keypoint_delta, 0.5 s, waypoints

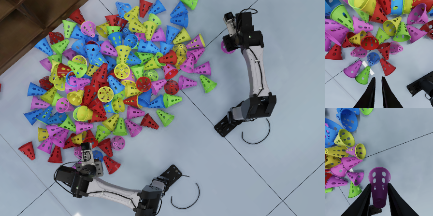R 292 1321 364, -9 96 25, 93 -1 37, 37. L -296 1322 -159, -2 96 27, 99 -2 13, 15. Camera 1499, 0 100 5, 100 0 0

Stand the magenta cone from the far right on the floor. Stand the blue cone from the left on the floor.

R404498423503501487477502494 L456580499543501505458501496
